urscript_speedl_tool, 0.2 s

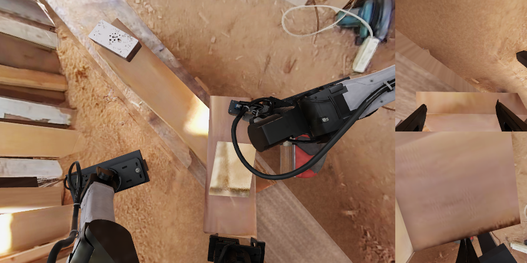R 131 667 58, -27 96 7, 27 1 96, 0. L 65 665 -246, 2 99 11, -100 1 10, 83. Camera 717, -4 100 5, 100 4 0

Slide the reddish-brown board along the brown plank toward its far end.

speedl(in_tool([0.000, -0.002, 0.000, 0.00, 0.00, 0.00]), a=5) # right
rq_move(255) # right
speedl(in_tool([0.000, -0.001, -0.002, -0.03, 0.01, 0.00]), a=5) # left
rq_move(23) # left
